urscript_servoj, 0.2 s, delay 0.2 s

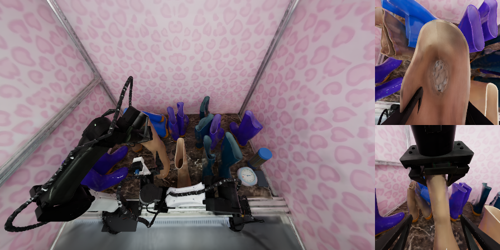R joints 87 111 71 60 75 -23, 186 136 287, 98 19 7, 19 -98 6, 92. L joints -39 86 111 -86 -20 -46, 276 150 332, 56 -3 -83, 16 -98 14, 58. Camera -45 -63 799, 64 0 -77, -1 -100 -1
servoj([1.5258, 1.9373, 1.2401, 1.0466, 1.3158, -0.4025]) # right
rq_move(3) # right
servoj([-0.6835, 1.5020, 1.9385, -1.5059, -0.3429, -0.7994]) # left
rq_move(96) # left

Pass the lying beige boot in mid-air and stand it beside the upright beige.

servoj([1.5263, 1.9815, 1.2376, 1.0568, 1.3277, -0.4241]) # right
rq_move(1) # right
servoj([-0.6856, 1.5136, 1.9501, -1.5726, -0.4045, -0.8226]) # left
rq_move(207) # left
